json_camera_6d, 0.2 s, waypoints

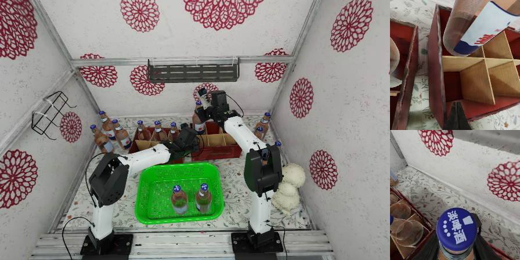R 22 -102 885, -52 -21 83, 81 -45 39, 40. L -5 76 908, 33 -5 94, 92 -22 -33, 0. Camera 865, -1 -67 -74
{"right": {"position": [0.022, -0.102, 0.885], "rotation": [-0.288, -0.871, -0.399, 0.807, -0.445, 0.389], "gripper": 0.040}, "left": {"position": [-0.005, 0.076, 0.908], "rotation": [-0.225, -0.974, 0.029, 0.917, -0.222, -0.331], "gripper": 0.000}}

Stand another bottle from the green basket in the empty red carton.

{"right": {"position": [0.019, -0.101, 0.903], "rotation": [-0.272, -0.859, -0.434, 0.807, -0.449, 0.384], "gripper": 0.000}, "left": {"position": [-0.010, 0.091, 0.915], "rotation": [-0.197, -0.978, 0.066, 0.933, -0.207, -0.293], "gripper": 0.000}}
